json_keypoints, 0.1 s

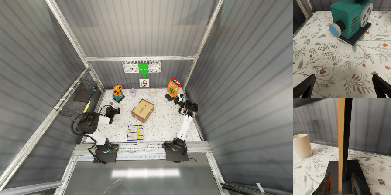R 527 -403 77, 88 48 2, 48 -87 -8, 35. L 400 317 54, 86 14 -48, 12 -99 -6, 94. Camera -135 -67 901, 63 1 -78, -2 -100 -2
{"right": {"points": [422.2, -460.6, 74.4, 514.3, -379.0, 79.3, 540.6, -426.9, 74.7]}, "left": {"points": [296.2, 300.4, 111.7, 407.0, 260.2, 50.3, 393.1, 373.0, 56.9]}}

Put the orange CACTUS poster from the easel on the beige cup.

{"right": {"points": [424.0, -457.6, 71.2, 517.2, -377.4, 74.5, 542.3, -424.2, 68.9]}, "left": {"points": [296.3, 300.4, 111.7, 407.0, 260.2, 50.4, 393.1, 373.0, 57.0]}}
